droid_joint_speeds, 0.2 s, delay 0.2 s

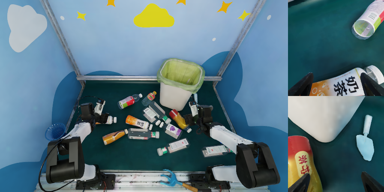R joints 8 78 36 -1 2 -9, 365 -268 88, 73 5 -68, 20 -97 15, 82. L joints 10 82 39 1 15 23, 382 328 94, 74 -12 -66, -28 -95 -14, 76. Camera -107 61 862, 64 -1 -77, -1 -100 1

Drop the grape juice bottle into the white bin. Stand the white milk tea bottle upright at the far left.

[0.19, 0.16, 0.42, -0.67, -0.04, -0.22, 0.10, 0.03, 0.25, 0.51, -0.74, 0.06, 0.76, 0.16]
